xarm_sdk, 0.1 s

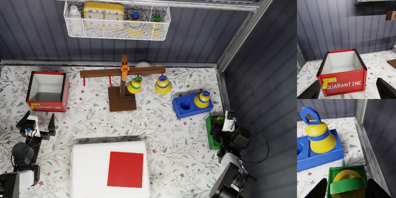R 404 -495 87, 87 -6 -49, -8 -100 -3, 67. L 415 289 159, 99 -13 0, -13 -99 -7, 92. Camera 2 -2 1205, 42 -13 -90, -6 -99 12
right.set_servo_cartesian([404.0, -495.0, 87.2, -176.7, -60.5, -7.6])
right.set_gripper_position(620)
left.set_servo_cartesian([415.0, 289.0, 158.6, -93.1, -85.9, -94.6])
left.set_gripper_position(849)

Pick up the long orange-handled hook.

right.set_servo_cartesian([396.2, -494.1, 96.5, -176.9, -61.4, -7.3])
right.set_gripper_position(619)
left.set_servo_cartesian([415.0, 288.8, 158.9, -92.4, -85.8, -95.4])
left.set_gripper_position(850)
